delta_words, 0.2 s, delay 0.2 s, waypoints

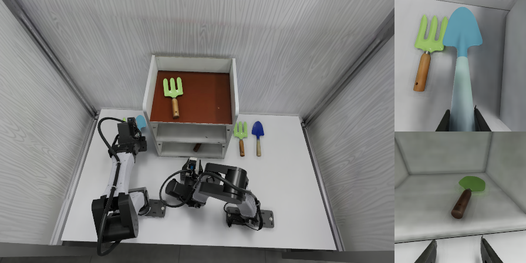R 5 937 373, 14 18 97, 99 -1 -14, 49. L -254 874 442, -6 82 57, 99 -1 12, 25. Camera 976, 2 87 50, 100 -2 0

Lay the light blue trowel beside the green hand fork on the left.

R right 2 down 1 tipaway 0 close 2 L left 1 down 38 away 19 tipaway 3 cw 9 tipleft 1 close 3
